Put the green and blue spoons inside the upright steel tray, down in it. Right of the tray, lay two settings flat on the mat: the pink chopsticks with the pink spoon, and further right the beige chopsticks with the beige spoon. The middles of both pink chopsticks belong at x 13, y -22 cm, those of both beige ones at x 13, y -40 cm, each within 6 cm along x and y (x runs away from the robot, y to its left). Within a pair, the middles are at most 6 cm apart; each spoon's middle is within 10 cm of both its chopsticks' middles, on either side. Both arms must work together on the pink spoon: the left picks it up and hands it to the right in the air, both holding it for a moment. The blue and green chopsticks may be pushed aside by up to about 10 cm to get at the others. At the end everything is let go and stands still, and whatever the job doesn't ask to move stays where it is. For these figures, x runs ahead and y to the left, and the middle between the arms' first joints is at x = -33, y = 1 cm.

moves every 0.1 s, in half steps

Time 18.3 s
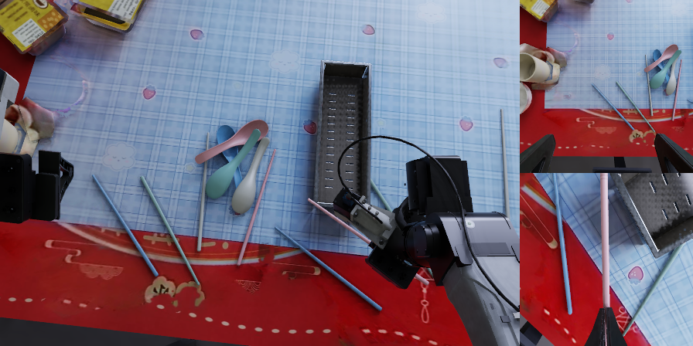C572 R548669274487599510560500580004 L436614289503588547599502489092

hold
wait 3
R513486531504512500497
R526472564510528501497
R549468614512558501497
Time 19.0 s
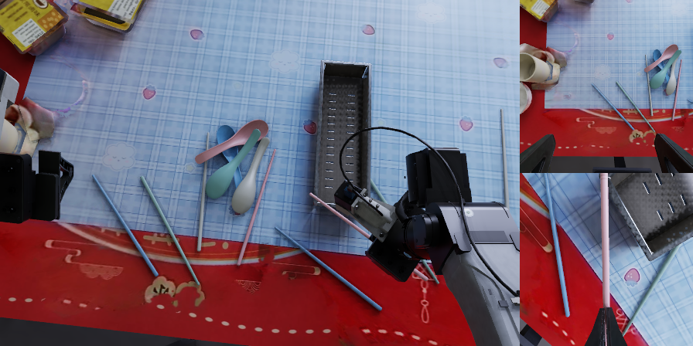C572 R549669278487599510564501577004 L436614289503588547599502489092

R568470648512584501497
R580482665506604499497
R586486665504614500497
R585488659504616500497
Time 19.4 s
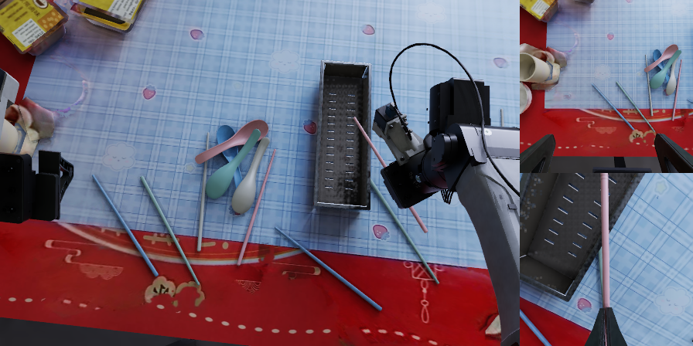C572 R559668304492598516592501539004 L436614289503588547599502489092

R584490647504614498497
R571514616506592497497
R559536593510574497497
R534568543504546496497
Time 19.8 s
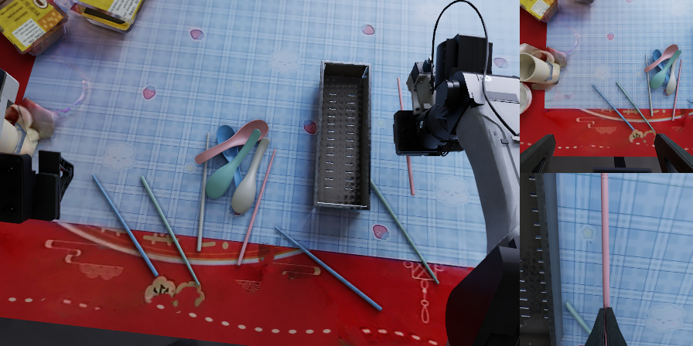C572 R566675321498599517600502499004 L436614289503588547599502489092

R513586513498526496497
R507572493496514496497
R509556493496510496497
R510526501500508496514
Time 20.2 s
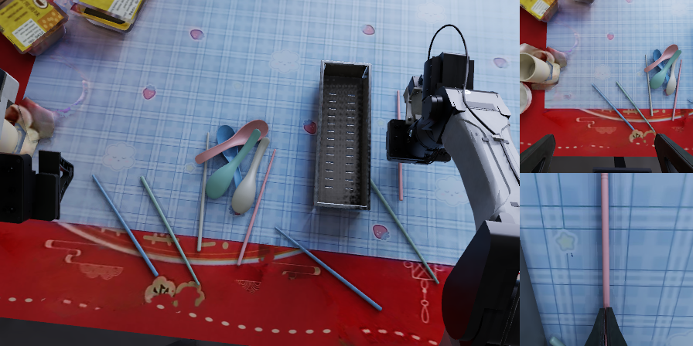C572 R566685320499599514600502492004 L436614289503588547599502489092

R511510507501506494513
R511506507501506494509
R511506507501504494500
R511504507504504496500
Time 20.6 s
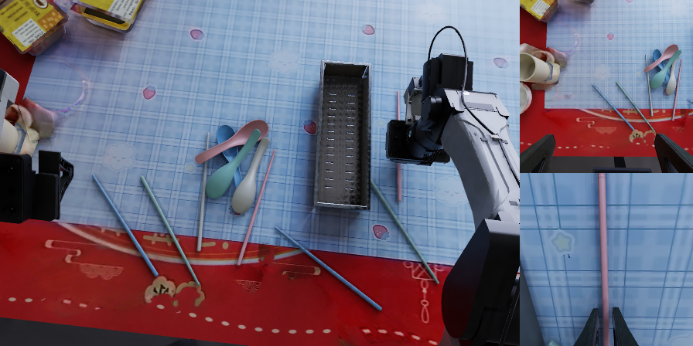C572 R567686320499599514600502491015 L436614289503588547599502489092

R511504507504504496500
R511504505502504496500
R511500507502504496500
R511500509504504496500
R511500509504504496500
R511500507504504496500
R511500507504504496500
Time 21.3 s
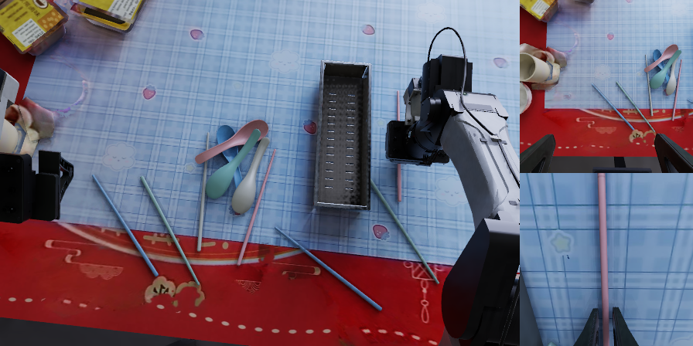C572 R567687320499599514600502491015 L436614289503588547599502489092

R511500507502504496500
R511498507502504496500
R511498509504504496500
R512448521512504495500
R513400531522504494500
R513366529522504494500
R510340523524504494500
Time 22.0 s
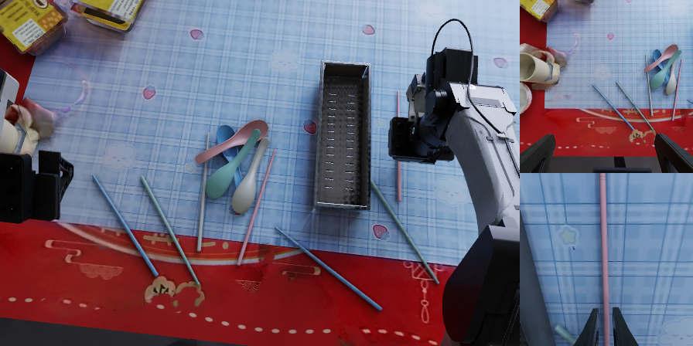C572 R567680319499599513600502491015 L436614289503588547599502489092

R486368497518506494500
R461410474512508495500
R413448452508510495500
R382470439508514497500
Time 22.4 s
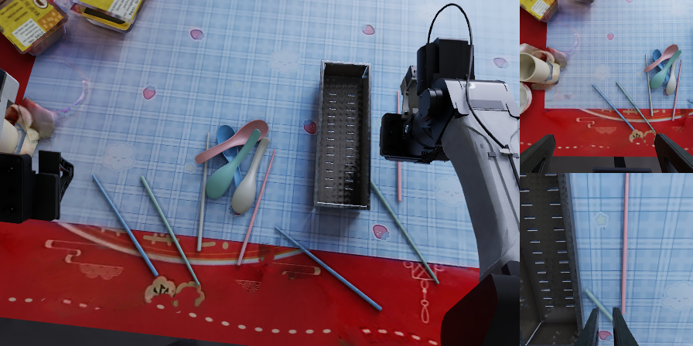C572 R556669313500599515600502491015 L436614289503588547599502489092

R363476433508518497500
R361470437512524499500
R367470434512528499506
R369472432512532499506
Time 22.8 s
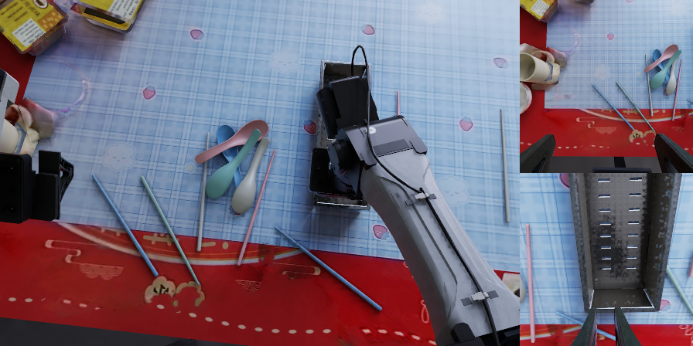C572 R529669299500599513599501490019 L436614289503588547599502489092

R362480445512532499500
R355486457512534499500
R373512454508532497500
R391536454506532495500
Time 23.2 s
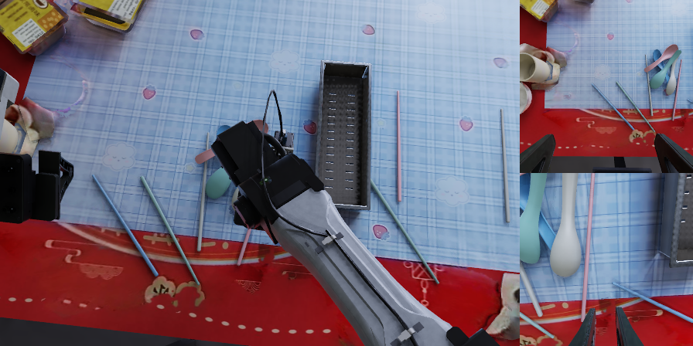C572 R504671287502599513599500483021 L436614289503588547599502489092

R422528477508530499500
R438506504514526503500
R477502512512520501500
R503508512510516495500
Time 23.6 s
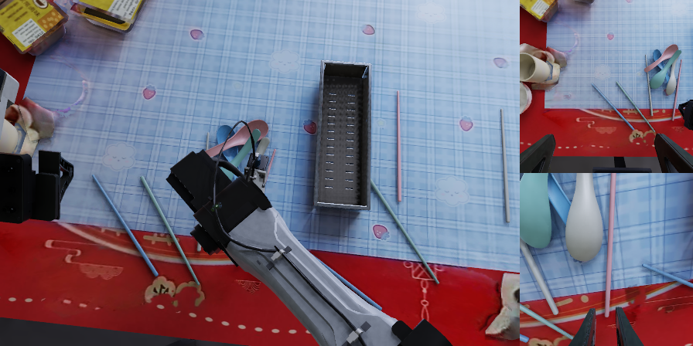C572 R495676282503599512597500475021 L436614289503588547599502489092

R509504511508510495500
R509504511508508495500
R505500514508506495500
R505500514508504497500
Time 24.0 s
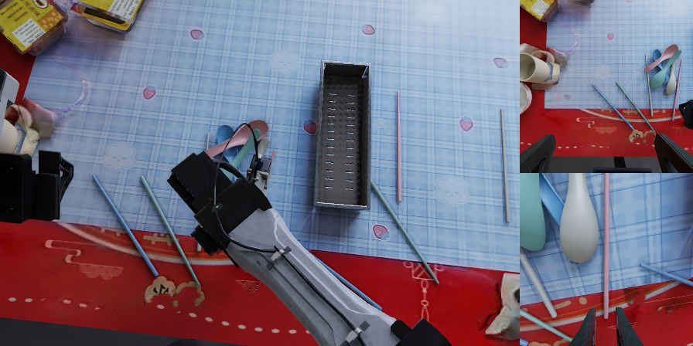C572 R495676281504599512596499473021 L436614289503588547599502489092

R503500514508504497500
R503498514508504497500
R503498514508504497500
R503498514508504497500
R503498514508504497500
R503498514508504497500
R503498514508504497500
R503498512506502497500
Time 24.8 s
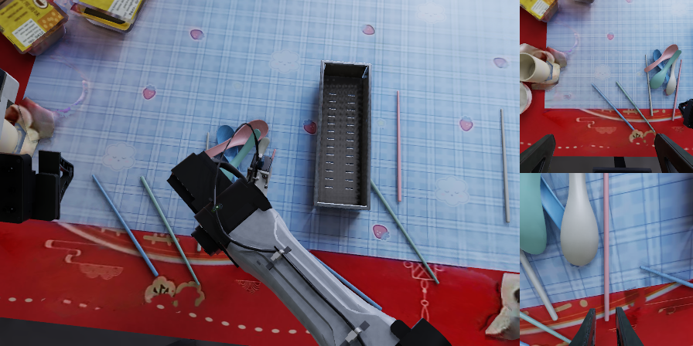C572 R496676282505599514596499472021 L436614289503588547599502489092

R503498508
R503500506
R501500506
R500500504
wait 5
R507518507
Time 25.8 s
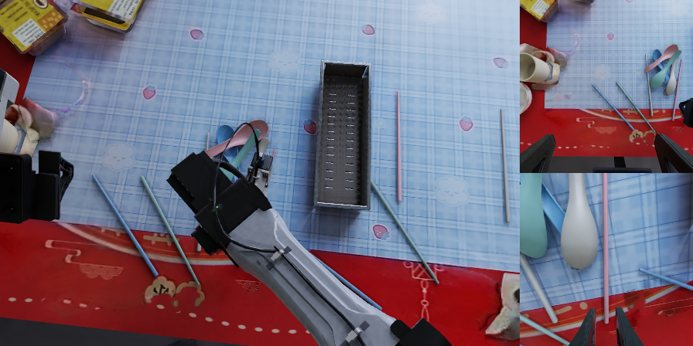C572 R495676283505599516596500472021 L436614289503588547599502489092

R511538513
R515552509496498498500
R516556504496498496500
R510546499
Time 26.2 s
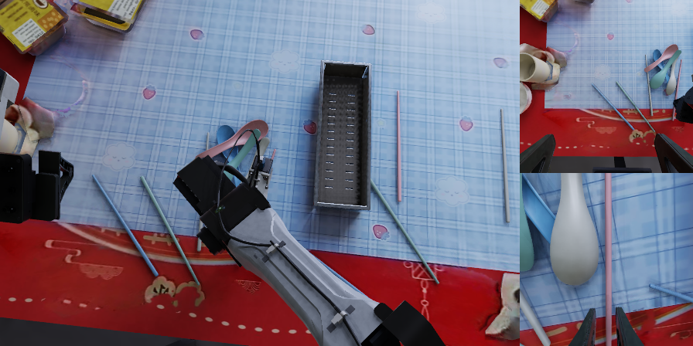C572 R496684284505599516596500472021 L436614289503588547599502489092

R501538494
R499524494
R502516498
R495492507502500502479
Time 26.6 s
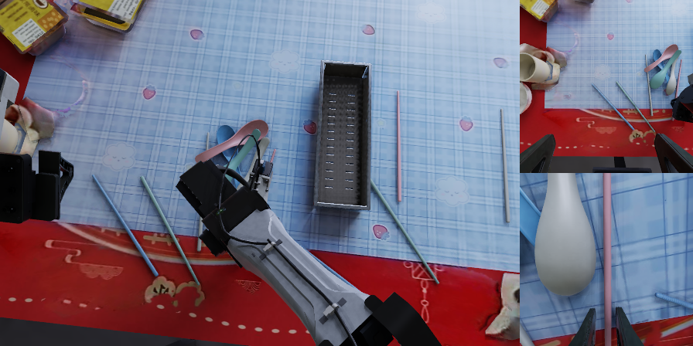C572 R496687284505599516596500472013 L436614289503588547599502489092

R487472515507500505479
R487462515509500507500
R484454520511500509500
R484440518511500509500
R486426517511500509500
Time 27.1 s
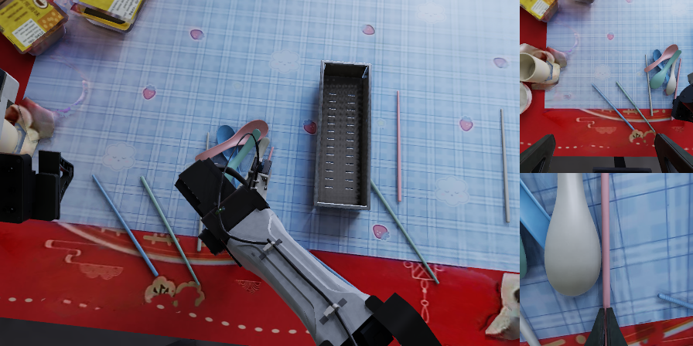C572 R495687285504598517596501472004 L436614289503588547599502489092

R487398515511500509497
R489376511511500509497
R489370513513500511497
R489374511513500511497
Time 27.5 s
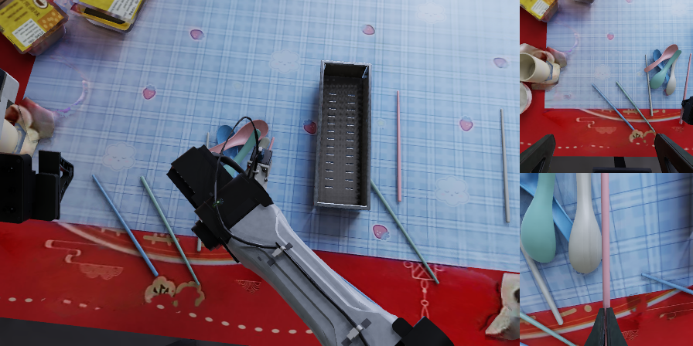C572 R495673285504598517596501472004 L436614289503588547599502489092

R491404509511500509497
R491428509509500509497
R500478498502500502497
R507514489494500497497
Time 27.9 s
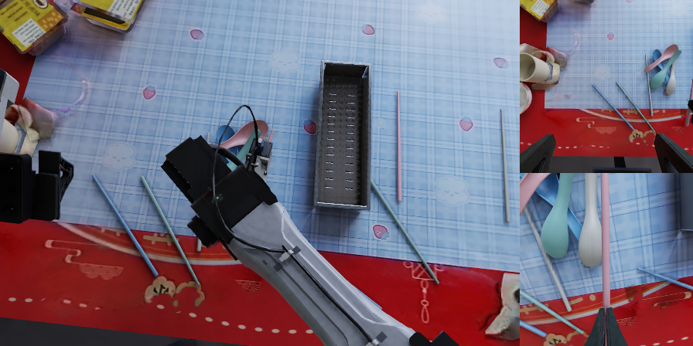C572 R495668285504598518596502472004 L436614289503588547599502489092

R509516489494500497497
R509514489493500495497
R505506491
R503502494
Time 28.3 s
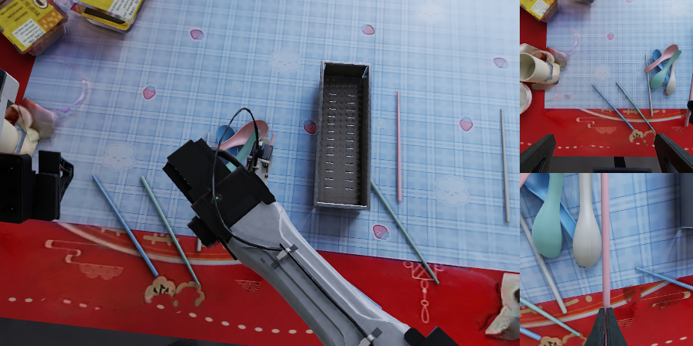C572 R496669285505599516596500472004 L436614289503588547599502489092

R504500496
R502500496
R503500494
R504500496
R503498494
R503498494
R504498496
R502498496
R502498496
R522482504501496506497
R542468514503494512497
R589466532503490510497
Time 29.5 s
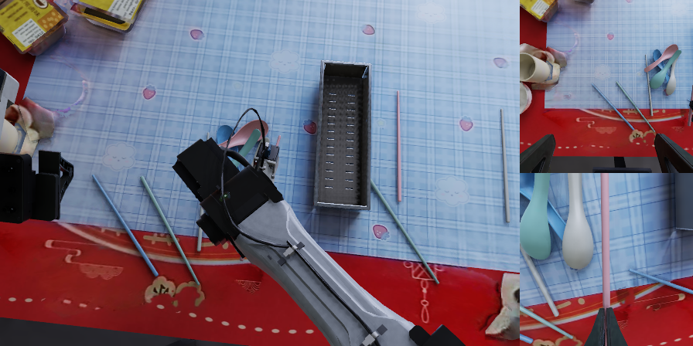C572 R500670285505599515596499472004 L436614289503588547599502489092

R624460553507488511497
R648466560507482507497
R656474557506476503497
R653480570506472503497
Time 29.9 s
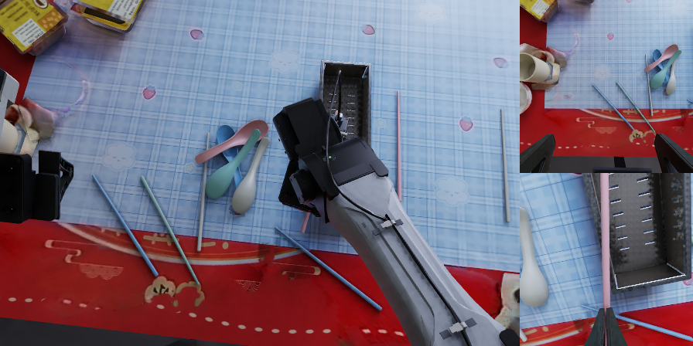C572 R526668297504599517596501471004 L436614289503588547599502489092

R650482580506470503497
R652482576504468504497
R652484574504468502497
R643492565502468502497
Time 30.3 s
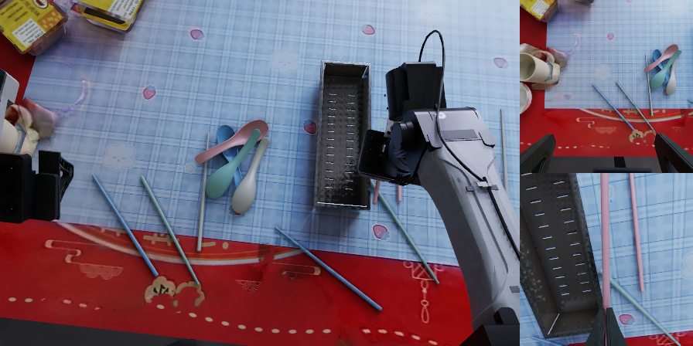C572 R555668308504598518597500477004 L436614289503588547599502489092

R630494560502468502497
R592532537501472506497
R560566516497476506497
R520582504496482504497
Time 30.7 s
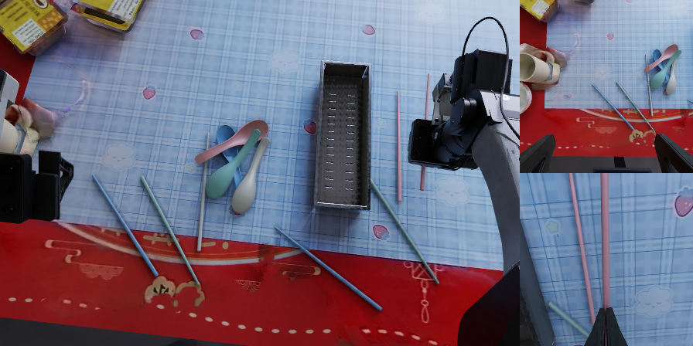C572 R573675315504598518599499485004 L436614289503588547599502489092

R497588494494488501497
R489566493496492502497
R489542495496494502497
R490522497498494504514
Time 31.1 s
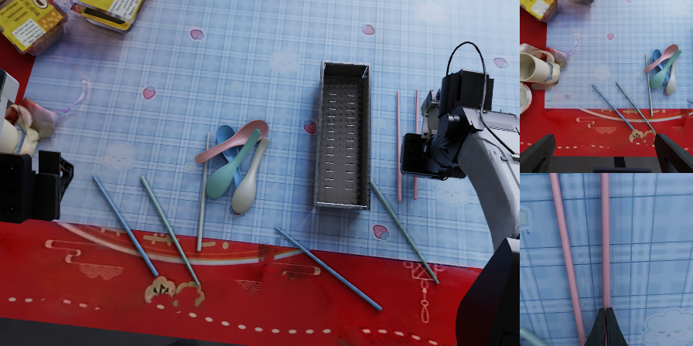C572 R573686314503599515599499487005 L436614289503588547599502489092

R490512501500494504513
R492506499500494504509
R492506499
R492504499
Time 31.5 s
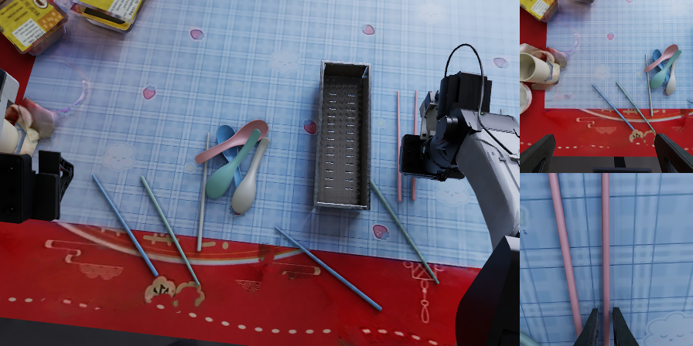C572 R573687314503599516599499488016 L436614289503588547599502489092

R492504499
R492502499
R492502499
R492502499
R492502499
R492502499
R492502501
R492502501
R492502501
R494502501
R494502501
R494502501
R494502501
R494502501
R494502501
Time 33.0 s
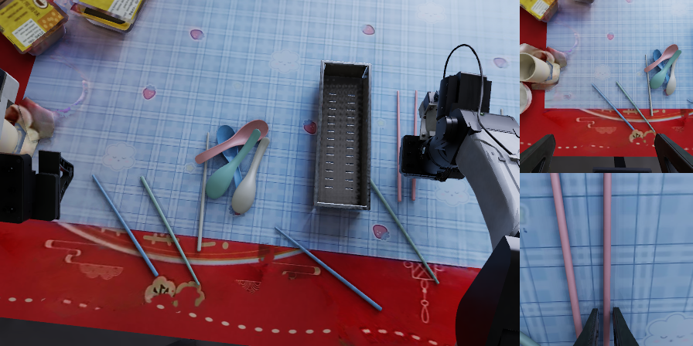C572 R573687314503599516599499489016 L436614289503588547599502489092

R494502501
R496500500
hold
hold
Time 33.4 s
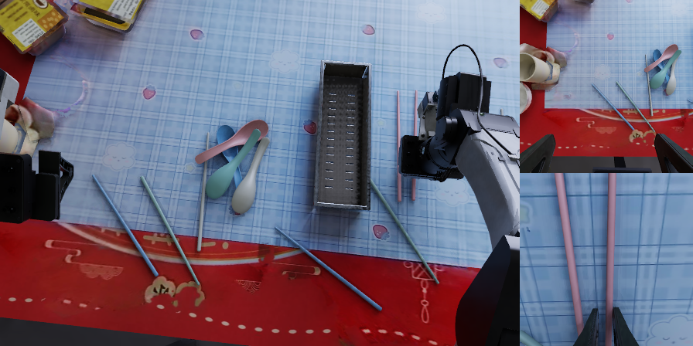C572 R572687314502599516599500489016 L436614289503588547599502489092

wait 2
R501452512508502497500
R504404524518502496500
R504370520518502496500
R504340518522502496500
R477352516522506498500
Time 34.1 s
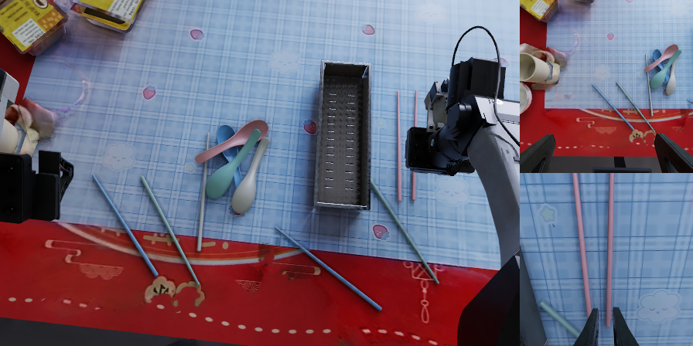C572 R572675313502599516599500490016 L436614289503588547599502489092

R451380517520508498500
R398434508512518503500
R363472499508528503500
R342484507509536505506
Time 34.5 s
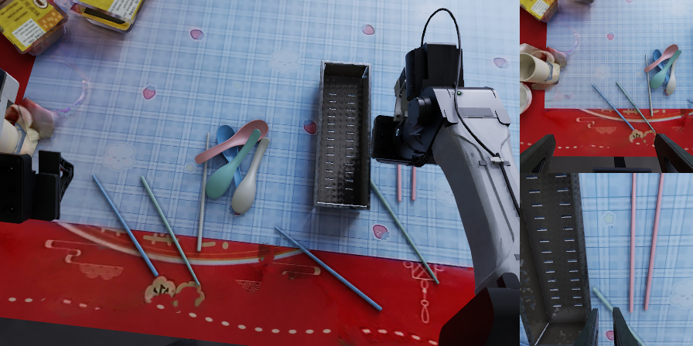C572 R552669314500598519599502488017 L436614289503588547599502489092

R339488517508544503506
R344482525510550503506
R346484527512552503500
R349486518510554503500
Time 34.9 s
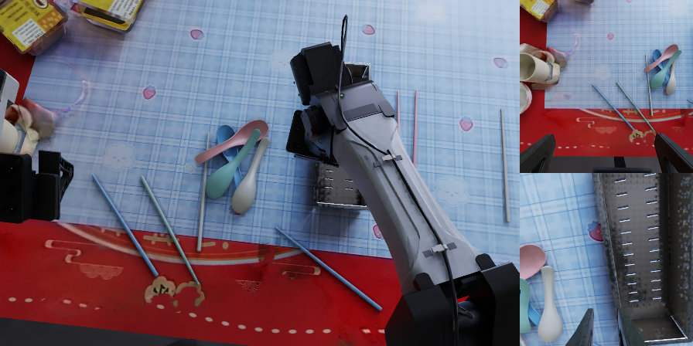C572 R521669316500598521597505475024 L436614289503588547599502489092

R349484518512554501500
R363482521512552501500
R378484522514548501500
R420484522514540501505
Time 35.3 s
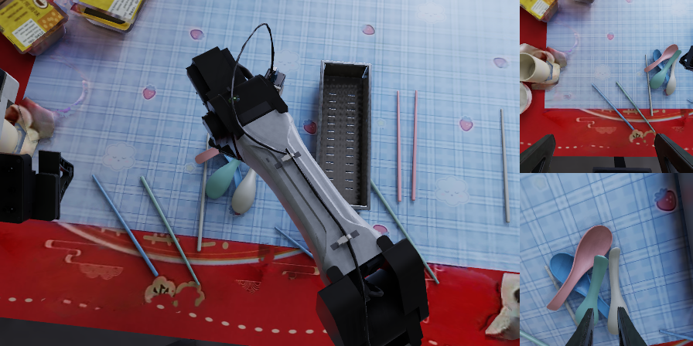C572 R494669317503597522591507460025 L436614289503588547599502489092

R452484521514534499505
R491494513508526495500
R513506509503520494500
R519506506503514494500
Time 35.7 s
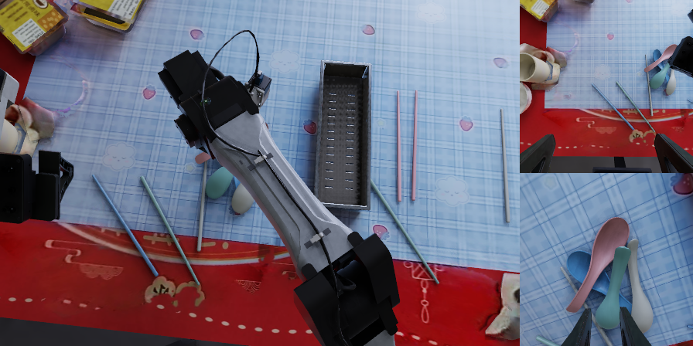C572 R490671317505597523587507451029 L436614289503588547599502489092

R516500504503510494500
R518498502503508492500
R516498504503506494500
R516498504503506494500
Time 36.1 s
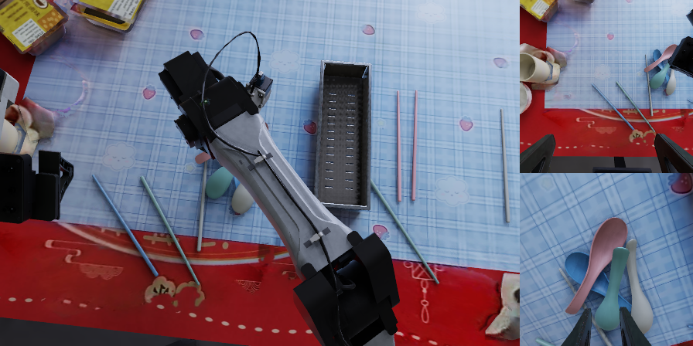C572 R490671317505597523587507450029 L436614289503588547599502489092

R516498502501506494500
R515496505503506494500
R515494505503506494500
R515496505503506494500
R515494505503506494500
R515494505503506494500
R515494505503506494500
R515494505503506494500
R519516506503514494500
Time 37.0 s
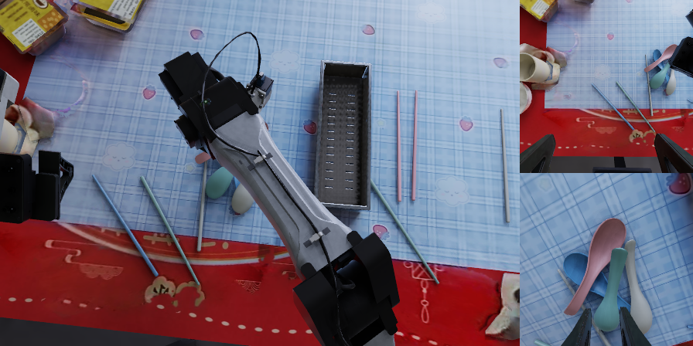C572 R490671317506597523586506450029 L436614289503588547599502489092

R521536508504522496500
R522552504502526496500
R520554502500526498500
R514546501502518498500
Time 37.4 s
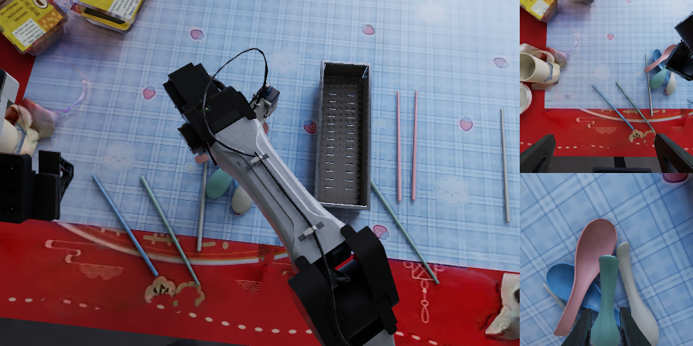C572 R492678317510597523581506441029 L436614289503588547599502489092

R508542501502512498500
R508530501500506498500
R508516503
R507506505502504500471
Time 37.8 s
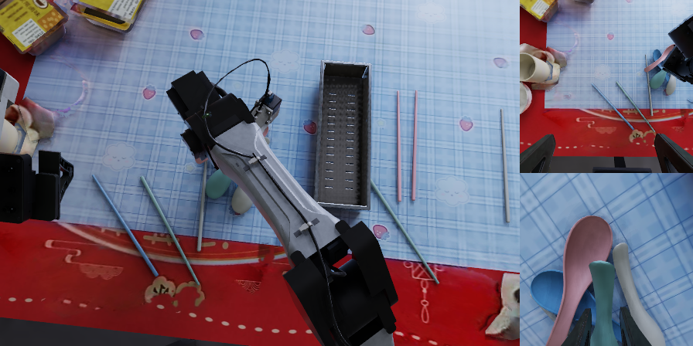C572 R492682317511597522579505439020 L436614289503588547599502489092

R505500508504504500471
R505498508502504500490
R507496505
R501460512508502503500
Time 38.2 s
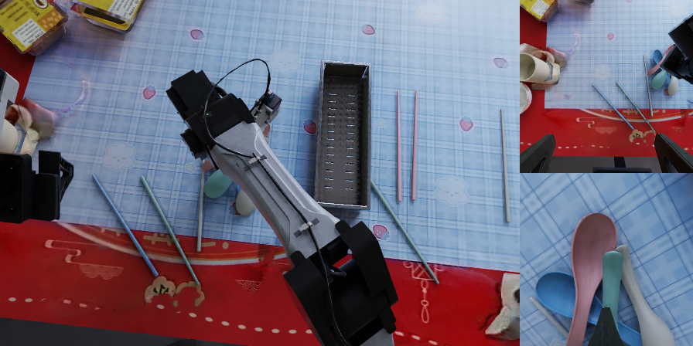C572 R492682317510597523579506439000 L436614289503588547599502489092

R498422518515502507500
R499390514515502507500
R503364510515502509500
R505360506517502508500
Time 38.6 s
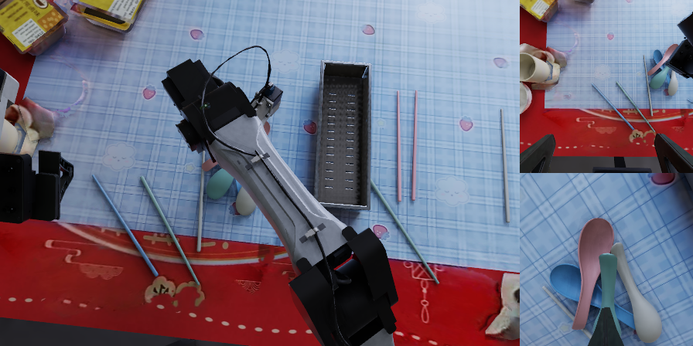C572 R492673317511597522579505439000 L436614289503588547599502489092

R506364501517502508500
R506388503517502508500
R505410506515502509500
R506468501506502501500
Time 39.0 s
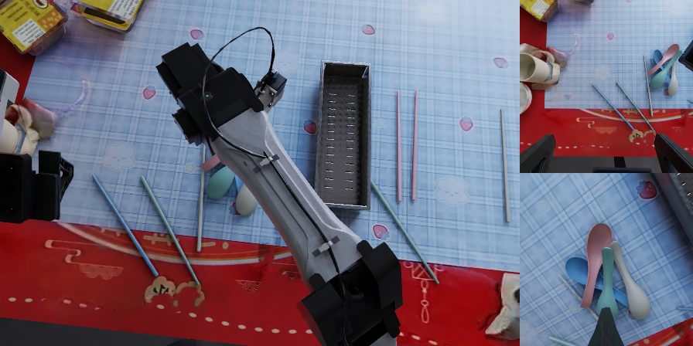C572 R493664316510597524579507439000 L436614289503588547599502489092

R508512497498502496500
R510514495
R510512497
R508506499
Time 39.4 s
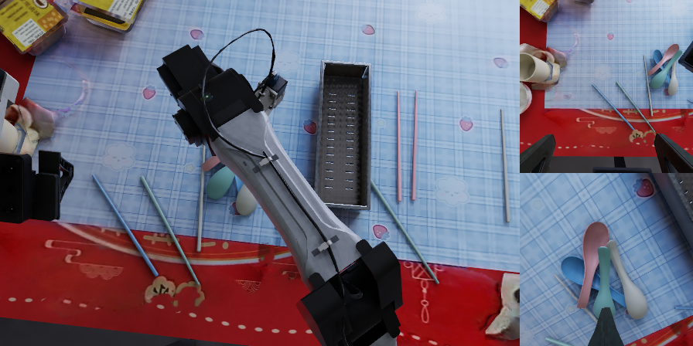C572 R494665315511597523579506439000 L436614289503588547599502489092

R506504501
R506502501
R506502501
R506502501
R506502501
R506502501
R506502501
R506502501
R506502501
R506502501
R493488491504502502514
R480472482509502505513
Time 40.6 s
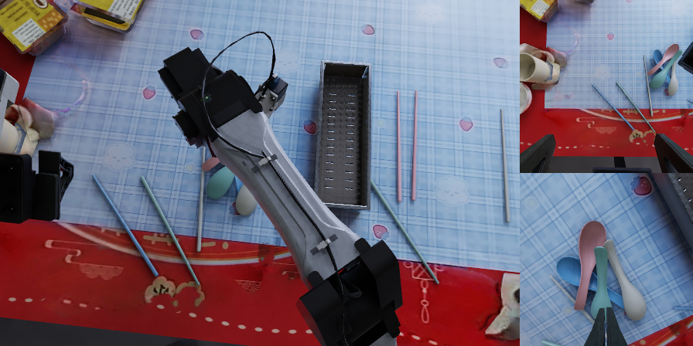C572 R494667314512597521579504438008 L436614289503588547599502489092

R452490460511502507537
R430502444511500507529
R439510446507500505524
R456518460504502502512
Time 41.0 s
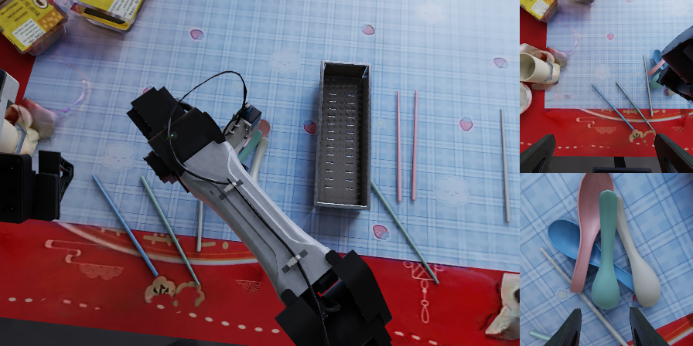C572 R484674305512597522580504440050 L436614289503588547599502489092

R482508484504506502505
R496502498504506502500
R500496504
R503494506
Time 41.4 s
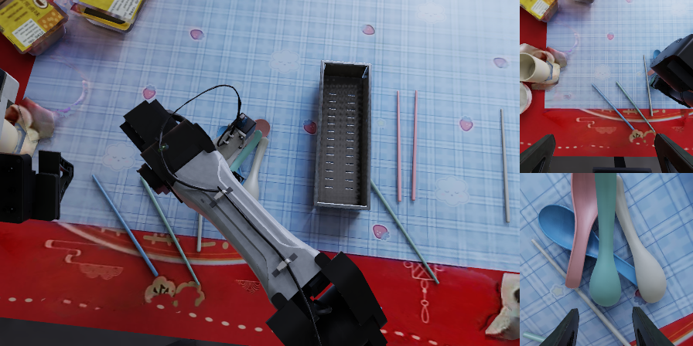C572 R482676304512597522579504439052 L436614289503588547599502489092

R501492506
R501490506
R501490506
R501490506
R501490506
R500490504
R500490504
R500490504
R502490504
R500490502
R500490502
R500512504500500500500
